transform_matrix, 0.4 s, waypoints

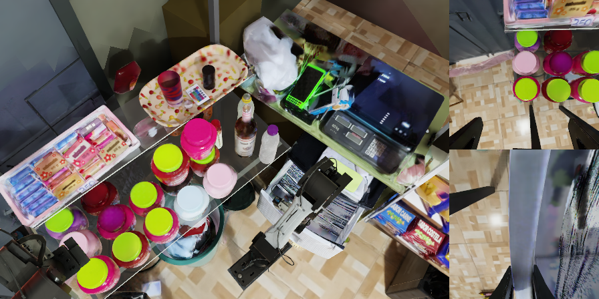R 18 -409 -57, 1 -2 -100, 18 -98 3, 20. L 276 236 407, 49 1 -87, 1 -100 -1, 92. Camera -69 16 1231, 35 -29 -89, -64 -77 0
right matrix: 0.983 0.184 0.012 0.018 0.184 -0.983 -0.025 -0.409 0.007 0.026 -1.000 -0.057; gripper: 0.020
left matrix: 0.873 0.008 0.487 0.276 0.005 -1.000 0.008 0.236 0.487 -0.005 -0.873 0.407; gripper: 0.092

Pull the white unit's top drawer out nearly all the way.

right matrix: 0.974 0.227 -0.004 0.007 0.227 -0.974 0.019 -0.366 0.001 -0.019 -1.000 -0.055; gripper: 0.000
left matrix: 0.873 0.008 0.488 0.276 0.005 -1.000 0.008 0.236 0.488 -0.005 -0.873 0.407
